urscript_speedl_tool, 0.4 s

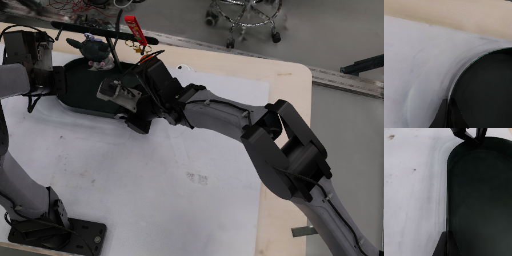R -178 801 417, -77 62 13, 18 2 98, 3. L -349 800 513, -4 85 53, 100 0 7, 4. Camera 827, 0 90 43, 100 0 0

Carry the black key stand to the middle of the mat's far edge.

speedl(in_tool([0.015, -0.001, -0.014, -0.04, -0.08, -0.01]), a=5) # right
rq_move(140) # right
speedl(in_tool([0.013, 0.004, -0.016, -0.02, 0.03, 0.06]), a=5) # left
rq_move(133) # left
